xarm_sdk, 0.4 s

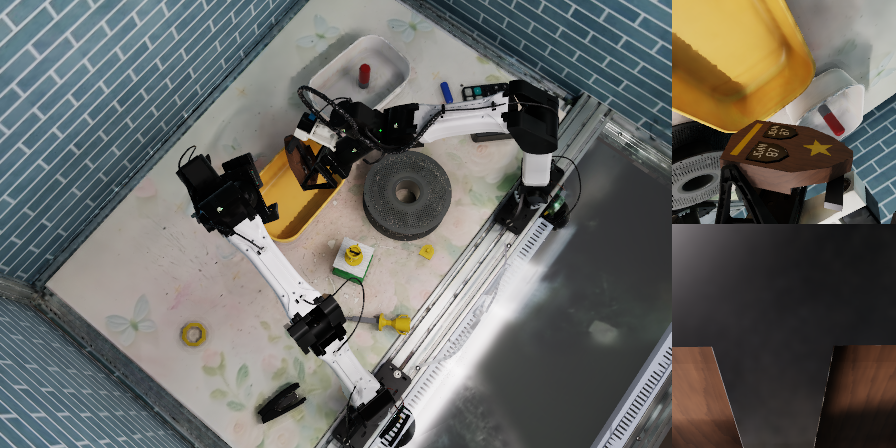R 401 6 144, 41 67 -61, 31 -74 -60, 84. L 442 108 241, 13 -61 -78, 81 -39 44, 93. Camera 72 344 1417, 17 -21 -96, -79 -62 0
right.set_servo_cartesian([400.8, 5.5, 144.4, -135.6, -30.8, -3.6])
right.set_gripper_position(763)
left.set_servo_cartesian([442.5, 108.0, 241.4, 150.3, 26.3, 50.0])
left.set_gripper_position(842)

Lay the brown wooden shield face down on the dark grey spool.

right.set_servo_cartesian([356.3, -18.2, 154.9, -141.5, -11.0, -12.7])
right.set_gripper_position(385)
left.set_servo_cartesian([442.5, 108.0, 241.5, 150.3, 26.3, 50.0])
left.set_gripper_position(850)
